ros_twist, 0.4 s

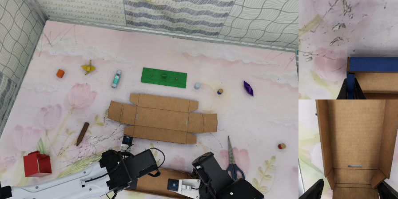R 140 -141 28, -4 24 -97, 100 -1 -5, 87. L 151 95 27, 2 5 -100, -1 -100 -5, 8. Camera 150 12 767, 35 4 -94, 15 -99 1

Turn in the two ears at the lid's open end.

right_twist: {linear: {x: 0.001, y: -0.001, z: -0.002}, angular: {x: -0.01, y: -0.01, z: 0.00}}
right_gripper: {position: 0.087}
left_twist: {linear: {x: 0.000, y: 0.000, z: 0.000}, angular: {x: 0.00, y: 0.00, z: 0.00}}
left_gripper: {position: 0.001}
